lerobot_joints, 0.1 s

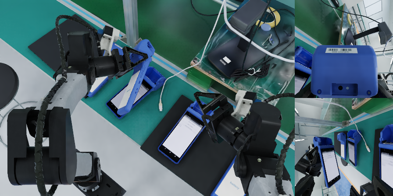R joints 31 89 55 4 -36 62, 319 77 202, 30 86 -41, 2 -43 -90, 93. L joints 39 76 40 -2 61 -31, 335 311 196, 84 -44 -30, 5 -49 87, 81. Camera -9 7 811, 37 29 -88, 62 -79 0
{"right_j1.pos": 30.7, "right_j2.pos": 88.6, "right_j3.pos": 54.6, "right_j4.pos": 3.9, "right_j5.pos": -35.9, "right_j6.pos": 61.9, "right_grip.pos": 100, "left_j1.pos": 38.6, "left_j2.pos": 76.1, "left_j3.pos": 40.1, "left_j4.pos": -2.3, "left_j5.pos": 61.0, "left_j6.pos": -30.9, "left_grip.pos": 87}

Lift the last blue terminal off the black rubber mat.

{"right_j1.pos": 36.9, "right_j2.pos": 91.0, "right_j3.pos": 61.9, "right_j4.pos": -17.0, "right_j5.pos": -17.3, "right_j6.pos": 54.7, "right_grip.pos": 100, "left_j1.pos": 44.1, "left_j2.pos": 85.2, "left_j3.pos": 55.0, "left_j4.pos": -21.0, "left_j5.pos": 54.1, "left_j6.pos": 0.3, "left_grip.pos": 70}
